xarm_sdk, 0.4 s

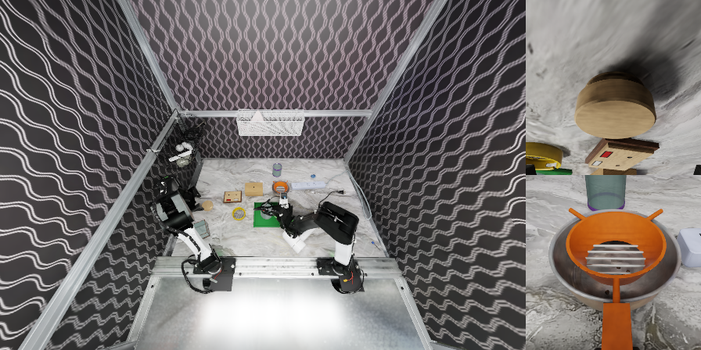R 338 -47 53, 93 0 -38, 0 -100 1, 16. L 313 434 85, 17 -38 -91, 91 42 0, 92. Camera -126 58 887, 63 1 -78, 1 -100 -1
right.set_servo_cartesian([337.7, -47.1, 52.6, 179.1, -67.7, 1.0])
right.set_gripper_position(144)
left.set_servo_cartesian([312.8, 434.3, 84.6, -179.9, 24.6, 114.6])
left.set_gripper_position(841)

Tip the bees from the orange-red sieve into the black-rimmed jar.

right.set_servo_cartesian([337.7, -49.2, 52.4, 179.0, -67.8, 0.4])
right.set_gripper_position(116)
left.set_servo_cartesian([312.8, 434.4, 84.7, -179.9, 24.6, 114.7])
left.set_gripper_position(847)
